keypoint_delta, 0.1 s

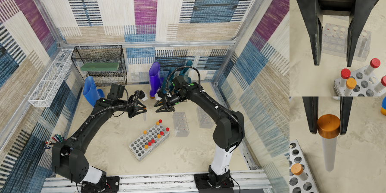R 60 653 441, -85 50 -17, -20 0 98, 35. L -11 624 418, 84 51 18, 23 -3 -97, 20. Camera 887, -1 78 63, 100 1 0

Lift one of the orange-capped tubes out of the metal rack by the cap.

R500497499500491489495493497 L501493502500498508502496499
